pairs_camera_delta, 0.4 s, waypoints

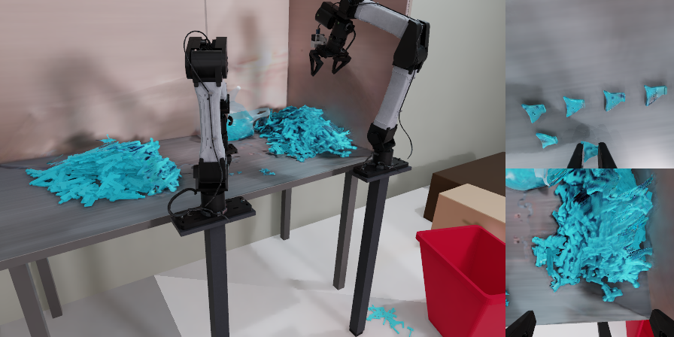R 260 -353 1302, -21 67 71, 88 -19 44, 95. L -102 19 1162, 4 91 40, 94 -17 30, 13. Camera 505, 0 -92 -40

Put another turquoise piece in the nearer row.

R: position x=+0 y=+0 z=+0 | L: position x=-7 y=-2 z=+4 rotation rx=+1.9 ry=-1.9 rz=+0.7 grip=-2
